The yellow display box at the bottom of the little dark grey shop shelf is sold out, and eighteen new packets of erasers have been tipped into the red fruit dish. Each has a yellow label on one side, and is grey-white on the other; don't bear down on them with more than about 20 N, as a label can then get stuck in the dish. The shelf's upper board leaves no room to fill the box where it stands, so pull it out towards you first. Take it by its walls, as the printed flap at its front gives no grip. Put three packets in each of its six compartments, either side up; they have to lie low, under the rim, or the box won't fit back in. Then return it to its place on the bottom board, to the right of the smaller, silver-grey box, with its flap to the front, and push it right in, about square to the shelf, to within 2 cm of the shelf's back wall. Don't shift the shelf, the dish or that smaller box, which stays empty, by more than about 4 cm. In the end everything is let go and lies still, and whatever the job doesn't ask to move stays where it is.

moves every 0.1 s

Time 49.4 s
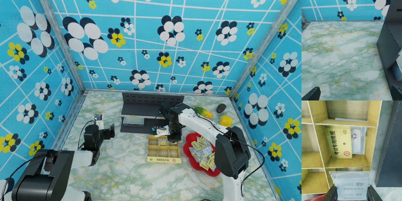C548 R536685344506600502503498600037 L440680365502541591600500498093

R504518496
R504518496
R504515496
R505511495
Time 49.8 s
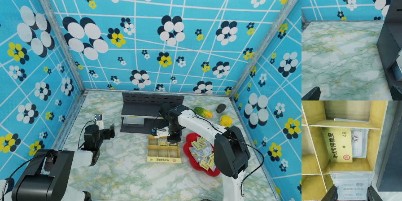C548 R536687344506600502503498600036 L440680365502541591600500498093

R505511494497501499514
R506511494497501499508
R505509495497501499500
R505508495
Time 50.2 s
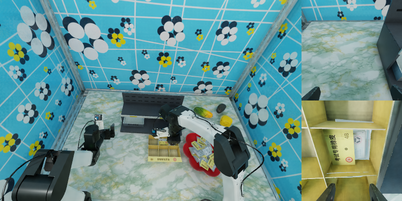C548 R537688344506600502503498600045 L440680365502541591600500498093

R504506496
R503504497
R502502498
R502501498
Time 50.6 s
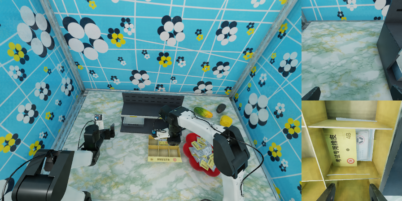C548 R537690343506600501503499600045 L440680365502541591600500498093

R501501498
R501492498
R501483498
R504471497500499500500
